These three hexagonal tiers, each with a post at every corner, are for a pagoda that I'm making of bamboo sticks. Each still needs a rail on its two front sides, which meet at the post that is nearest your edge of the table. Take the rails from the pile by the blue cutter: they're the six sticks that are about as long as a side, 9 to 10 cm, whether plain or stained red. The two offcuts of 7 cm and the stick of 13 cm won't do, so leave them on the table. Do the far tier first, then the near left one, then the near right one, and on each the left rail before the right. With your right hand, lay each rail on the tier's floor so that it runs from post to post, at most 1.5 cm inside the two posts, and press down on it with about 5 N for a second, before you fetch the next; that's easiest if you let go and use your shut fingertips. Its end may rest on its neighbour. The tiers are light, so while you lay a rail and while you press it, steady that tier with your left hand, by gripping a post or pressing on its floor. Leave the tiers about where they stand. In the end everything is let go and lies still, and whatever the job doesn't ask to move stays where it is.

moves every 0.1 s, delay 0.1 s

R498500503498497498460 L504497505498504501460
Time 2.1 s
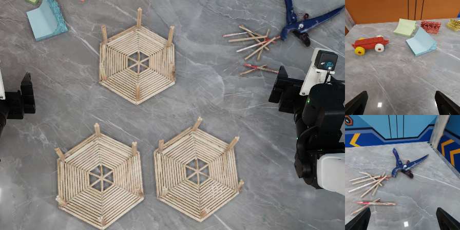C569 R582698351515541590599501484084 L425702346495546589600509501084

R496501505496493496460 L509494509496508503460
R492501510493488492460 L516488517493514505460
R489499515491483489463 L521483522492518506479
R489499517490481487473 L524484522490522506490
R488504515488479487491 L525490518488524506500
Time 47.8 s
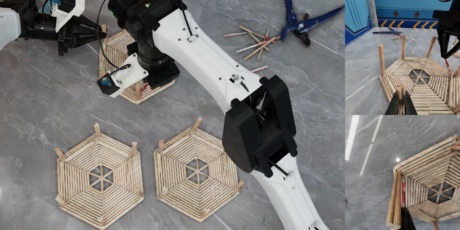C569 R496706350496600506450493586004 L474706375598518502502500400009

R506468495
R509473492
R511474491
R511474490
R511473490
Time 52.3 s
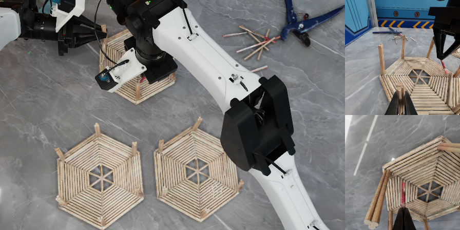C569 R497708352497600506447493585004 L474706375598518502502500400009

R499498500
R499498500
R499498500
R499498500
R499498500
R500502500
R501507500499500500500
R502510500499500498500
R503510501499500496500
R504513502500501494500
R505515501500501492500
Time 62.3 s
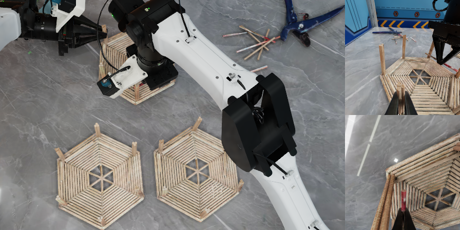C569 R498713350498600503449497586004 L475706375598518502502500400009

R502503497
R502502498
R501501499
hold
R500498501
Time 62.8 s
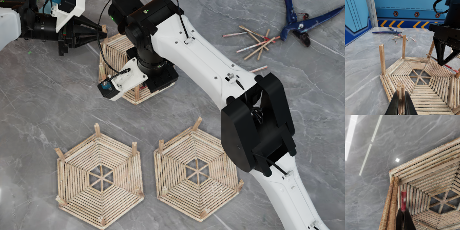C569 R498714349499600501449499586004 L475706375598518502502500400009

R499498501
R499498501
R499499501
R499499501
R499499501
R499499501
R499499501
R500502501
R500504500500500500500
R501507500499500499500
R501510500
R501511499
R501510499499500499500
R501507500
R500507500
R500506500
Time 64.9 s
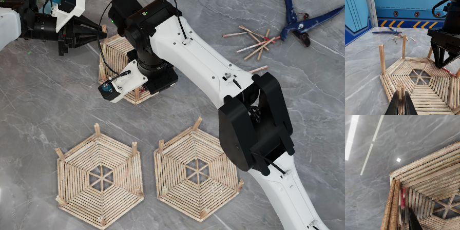C569 R498717349500600500449500586014 L475706375598518502502500400009

R500503500
R501503500
R501502499
R500491501501500501500
R498482502502500502500
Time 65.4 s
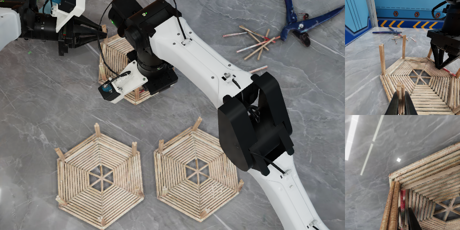C569 R498717349500600500449500586014 L475706375598518502502500400009

R498478503503500502500
R498475503503500503500
R498477503503500503500
R498478502503500502500
R498478502503500502500
R499479502503500502500
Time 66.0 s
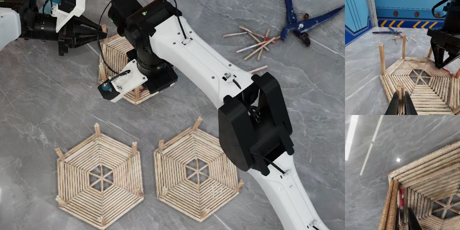C569 R498716349500600501449500586014 L475706375598518502502500400009

R499479502503500502500
R499480502503500502500
R498480502503500502500
R498482502503500503500
R499493501501500501500
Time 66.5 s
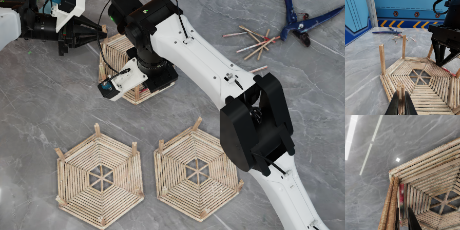C569 R498713349499600502449497586014 L475706375598518502502500400009

R500505499498500499500
R501514498497500498500
R502520497496500497486
R503527495495500497486
R503527495495500497500
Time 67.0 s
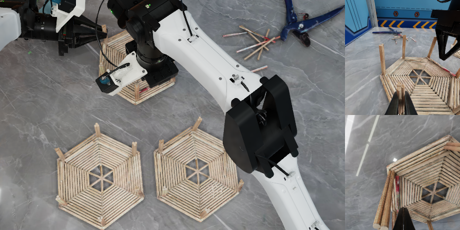C569 R497709350498600504449495586000 L475706375598518502502500400009

R504529495494500496500
R504531495494500496500
R504532494494500496500
R504531495494500496500
R504531495494500496500
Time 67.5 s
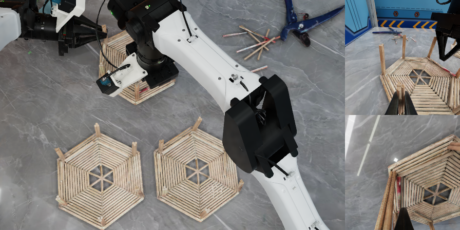C569 R498710350498600504449496586000 L475706375598518502502500400009

R504530495494500496500
R504529495494500496500
R503528495495500496500
R503527495495500497500
R503526495495500497500
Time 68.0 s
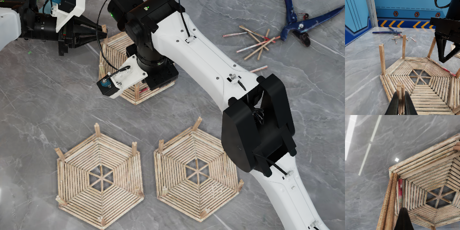C569 R498714349500600501449499586000 L475706375598518502502500400009

R503520496496500498500
R501512498
R501512498
R501512498
R501512498
R501512498
R501511498
R501511498
R500511498
R500511498
R500511498
R501511498
R501511498
R501511498
R500511498
R500511498
R498498501501500501500 L500500500500500500490
R496485504504500503500
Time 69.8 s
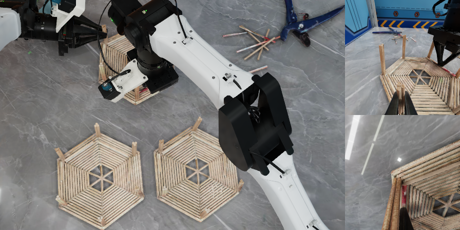C569 R499716348501600500449501586000 L475706375598518502502500400009

R495474505506500505500
R495464507507500506500
R495450507509500507500
R495435506510500508500
R495434506510500508500
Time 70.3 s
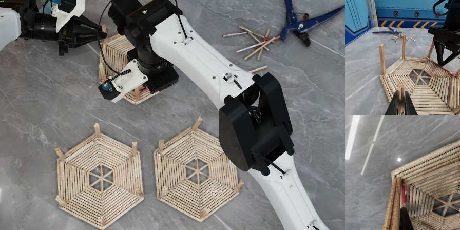C569 R499714349501600500449500586000 L475706375598518502502500400009

R496425505512500509500
R499423501512501510500
R501426499512501509500
R506429492511507510517 L494495499500500500526
R512435485510513510517 L488490499500500500526
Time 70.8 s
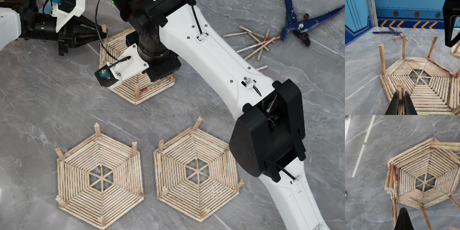C569 R498696350493599510451488586004 L474707375598520502502501400014

R518449478507519509512 L482480497500501500519
R518458478507524510500 L477456495500502495500
R518467479507527510500 L477440486502503497500
R517473480507529510500 L480437474501504500500
R517475482507529510500 L487442462500506504500
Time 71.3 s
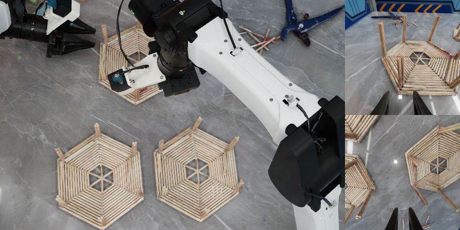C569 R509691337493599510475489596016 L465712372593536500501499400033

R516475483507530510500 L493438458504506506500
R516475482507530510500 L499436457506506506500
R517476482507530509500 L503440459507505506500
R518477482507530509500 L507445463508505506500
R518478483507530509500 L511450462507505506500
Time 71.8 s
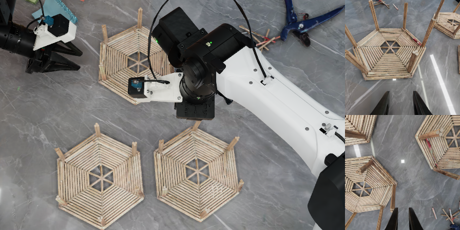C569 R519691327494599511510490599016 L461705354582557491492497400033

R517479486506530509500 L513454462508505505500
R517480489506530508500 L514455464508504504500
R518482494506530508500 L514458465509503503500
R519484497507530508500 L515459466509503503500
R521484502507530508500 L517462466508503502500
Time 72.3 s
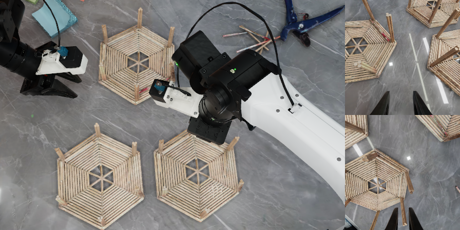C569 R527692318495599510543493590016 L462702336566574485481498402033

R521484507507531507500 L518464466507502502500
R519485512508530507500 L518467467506501501500
R519486514508530507500 L518469468506501500500
R520487518508530506500 L518469476505499497500
R520486523509530506500 L518470482504498494500
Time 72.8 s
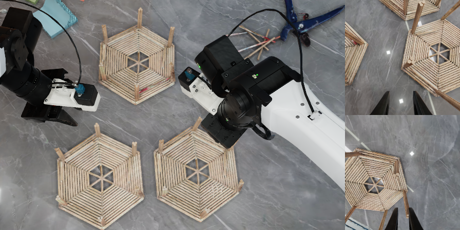C569 R537694319496599511573495569016 L464701321550585484472499404033

R519486529510530506500 L517470492503497491500
R519488531509529505500 L517470497502496489500
R519491535509529504500 L518469499502496487500
R518493539508529504500 L519469499502496486500
R517490544509529504500 L519468498502497486500
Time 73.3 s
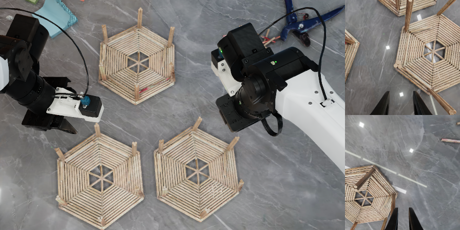C569 R546697328499599512594496535016 L464701320547587486472499404033

R516486548511529504500 L519467498501497486500
R517485548511529503500 L519469498501498486500
R518486547511529503500 L518475497499498487500
R519487546510529503500 L516482497498499488500
R520487546510529502500 L513487497498500490500
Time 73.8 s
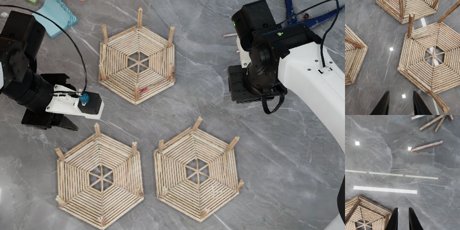C569 R552700340502599514600498504016 L466696320551585490475504403033

R520487546510529502500 L510490498498500492500
R521486545510529502500 L508492499499500494500
R522486544509530501500 L505495499499500496500
R523486544509530501500 L503498499
R523487543509530501500
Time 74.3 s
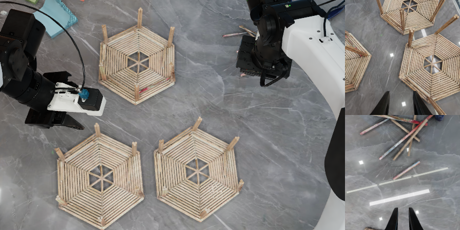C569 R559703357505599516594501466016 L469694319557581488475504403033

R524488539507530501500
R525488537506530500500
R525487537506530500500
R525487535506529500500
R524487532505528500500
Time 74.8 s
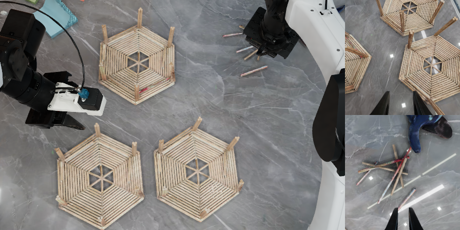C569 R564705369508598516579504439016 L469693319558581488475504403033

R520486523505522499500
R517489517504518498500
R514491512504514498500
R513492514504512498500
R514492513505510498500
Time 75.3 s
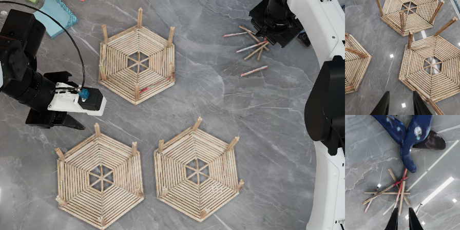C569 R568709375509599513564504423016 L469693319558581488475504403033

R514489513505509497500
R512486511505507497500
R510485511506505497500
R509487509506504497500
R509490508506504497500
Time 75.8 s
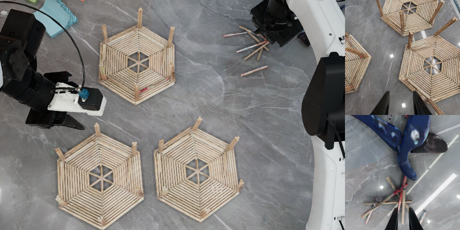C569 R569711376510599512560504420016 L469693319558581488475504403033

R509492508505503497500
R510490508505503497500
R509487509506502497500
R509486509506502497500
R509486509506502497500
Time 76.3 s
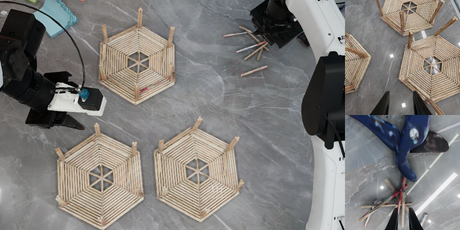C569 R569713376510599512559504419016 L469694319557581488475504403033

R509485508505502497500
R509485508505502497500
R508485507505502497500
R505486507505501498500
R502486507505501499500
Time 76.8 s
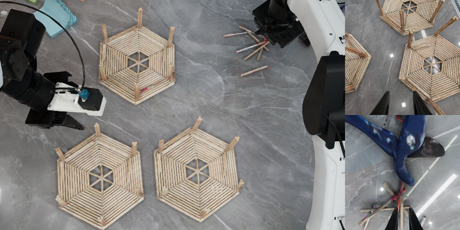C569 R571713377512598513558504418016 L469694319557581488475504403033

R500487506504500499500
R500488504503500500500
R499490502
R499493500
R499495499
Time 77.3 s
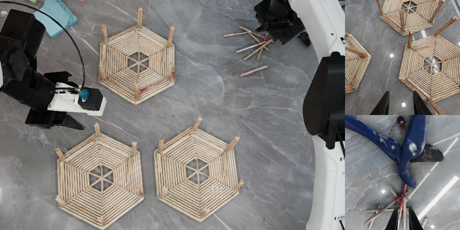C569 R571710379513598516557506418016 L469694319557581488475504403033

R499498499
hold
R499501498
R499501498
R499501499
R499501499
hold
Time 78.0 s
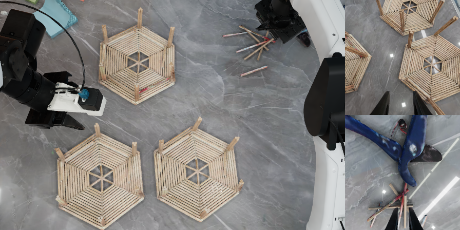C569 R571709379513598517557506418016 L469694319557581488475504403033

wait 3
R499502500
R499502500
R499503499
R500505499
R501508498498500500500
R502511497497500500500
R502511497497500500500
R502514497497500500500
R502517496496500500500
R502518496496500500500
R503518496496500500500
R503518496496500499500
R503518496496500499500
R503518496496500499500
R503518496496500499500
R503517497496500500500
R502513497
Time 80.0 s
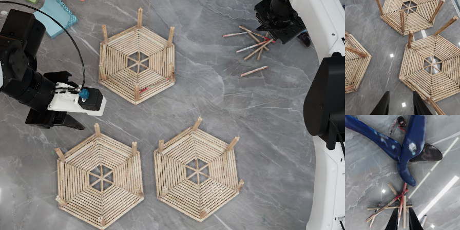C569 R572712378513598514557504418016 L469694319557581488475504403033

R502507499
hold
R499498501
R499498501
R499498501
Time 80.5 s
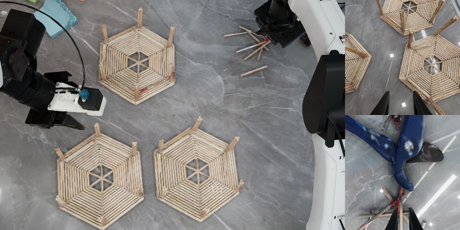C569 R572714378513598513557503418016 L469694319557581488475504403033

R499498500
R499498500
R499498500
R499498500
R499498500
R500498500
hold
R500501499496500505500 L505505499
R500505498491500511500 L509510497
R500505498492500510500 L509509498
R501511493492500506500 L509509500
R499512487491500503500 L508509503
R497510491494499502500 L508511502
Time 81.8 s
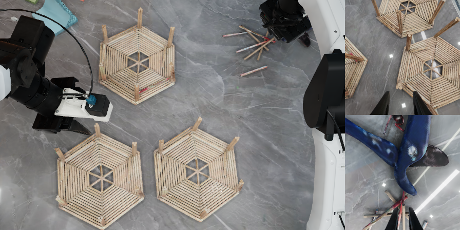C569 R573714379505600508556504417016 L472697318557581488474504404033

R497510494495499501500 L506510502
R497508495496499500500 L505509503
R498509495496499500500 L505510503
R499509496496500500500 L506511502
R499507496497500500500 L504510502
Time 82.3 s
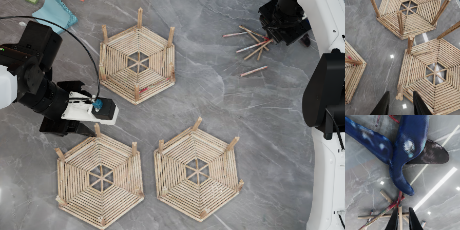C569 R573715378504600505557502418016 L475699317558581489474505404033

R498505497 L502509502
R498502498 L500508502
R498502498 L500507502
R498502498 L500507501
R498504497 L500507501
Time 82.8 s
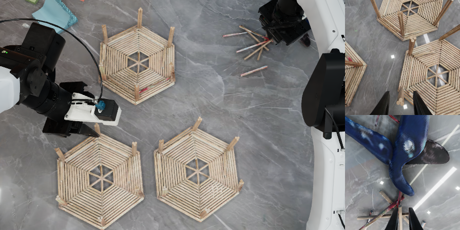C569 R573715378504600505557502418016 L475700318558581489475505403033

R498505497 L499506501
R499504497499500500495 L499503501500500500495
R499503498499500500495 L500501501500500500495
R499501499500500500495 L500500500500500500495
R499500499500500500495 L499500500500500500495
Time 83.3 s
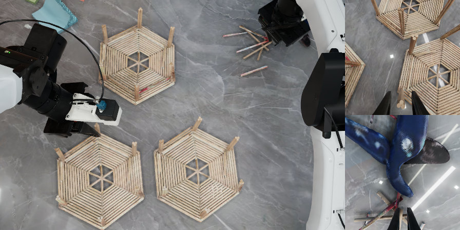C569 R573716377504600504557501418009 L475701318557581488475504403027

R499500500500500500495 L499500500500500500495
R499500500500500500495 L500500500500500500495
L500500500500500500495
L500500500500500500495
L499500500500500500495
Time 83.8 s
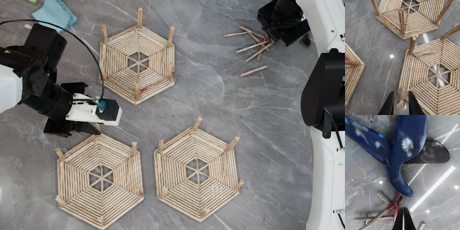C569 R573716377504600504557501418004 L475701318557581488475504403019

L500500500500500500495
R500500500500500500508 L500500500500501500495
L500500500500501500495
L500500500500500500495
L500499500500500500495
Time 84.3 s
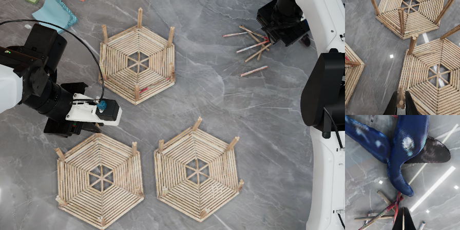C569 R572716377504600504557501418004 L475701318557581488475504403010

L500499500500500500495
L500499500500500500495
L500499500500500500495
L500499500500500500508
hold
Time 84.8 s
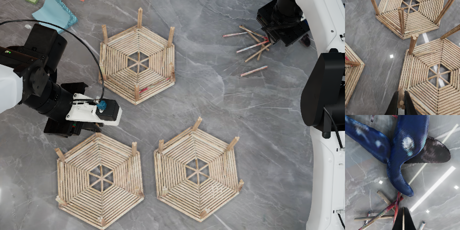C569 R572716377504600504557501418004 L475701318557581488475504403010

hold
hold
R500493501502500500500
R500486502503500500500
R500475504506500500500
R500463506509500501500
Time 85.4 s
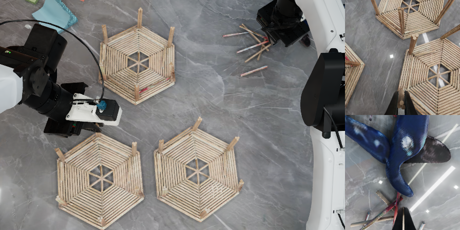C569 R572717377504600503557500418004 L475701318557581488475504403010

R502450505510500501500
R503440505510500501500
R513448499507500504500
R523461492504499507500
R532480483500498510500
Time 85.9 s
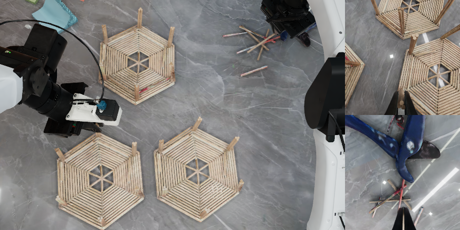C569 R573705377500600509557507418004 L475701318557581488475504403010

R537493480498498511500
R527507484496498509500
R513515491496497508500
R502517497497496505500
R496524497495496504500
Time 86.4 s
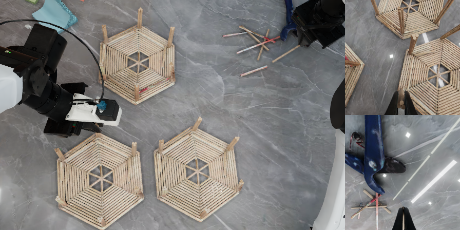C569 R585708371491600502555506417004 L475701318557581488475504403010

R497528496494497503500
R498526496494498502500
R499519497496499501500
R500514498497499501500
R500510499
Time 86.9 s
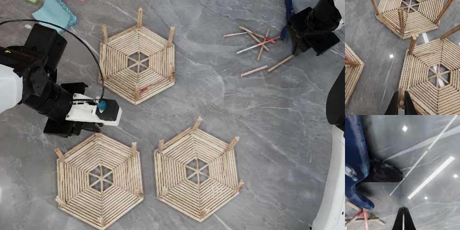C569 R585717369489599494556501417004 L475701318557581488475503403010

R500510499
R500508499
R500506500
R500503502500499501514
R500502502500499501514
